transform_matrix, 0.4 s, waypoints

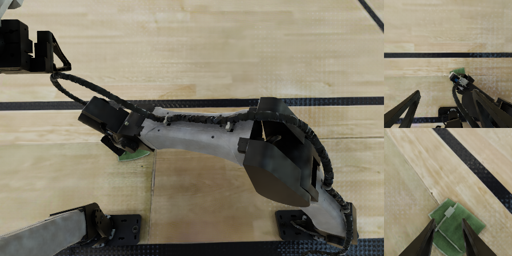R 253 260 54, 36 46 -81, 79 -61 1, 48. L 274 320 312, 47 -2 -88, 0 -100 2, 93. Camera 17 49 551, 46 -2 -89, -2 -100 1
right matrix: 0.490 0.792 0.365 0.253 0.643 -0.611 0.463 0.260 0.589 0.008 -0.808 0.054; gripper: 0.048
left matrix: 0.882 -0.003 0.472 0.274 0.005 -1.000 -0.015 0.320 0.472 0.016 -0.882 0.312; gripper: 0.093

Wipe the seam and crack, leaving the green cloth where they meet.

right matrix: 0.492 0.793 0.361 0.252 0.642 -0.610 0.465 0.255 0.589 0.003 -0.808 0.010
left matrix: 0.882 -0.003 0.472 0.274 0.005 -1.000 -0.015 0.320 0.472 0.016 -0.881 0.312
